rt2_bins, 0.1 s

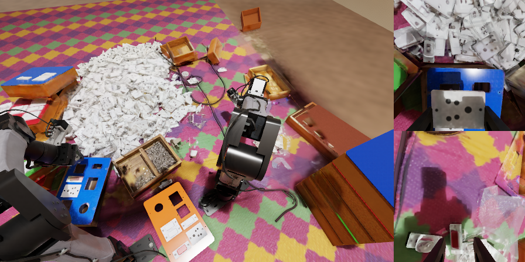R 209 -454 87, 39 -38 -84, -9 -92 38, 36. L 370 206 126, 21 -24 -95, -53 -84 9, 58. Camera -108 3 707, 47 -32 -82, -55 -83 0

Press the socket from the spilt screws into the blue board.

0 127 128 125 128 130 128 157 128 128 126 128 128 127 137
